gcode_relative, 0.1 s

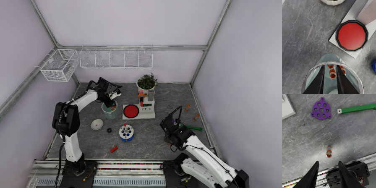R 147 -261 116, 33 -12 -94, -35 -94 -1, 48. L 428 150 101, 26 -34 -90, -81 -59 -1, 26. Camera -132 -64 886, 64 0 -77, 0 -100 0

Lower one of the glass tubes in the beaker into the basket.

T1 G91 G1 X0.0 Y0.0 Z0.0 A0.0 B0.0 C0.0 S48.1
T2 G91 G1 X-0.3 Y-0.6 Z-1.0 A0.0 B0.0 C0.0 S25.3
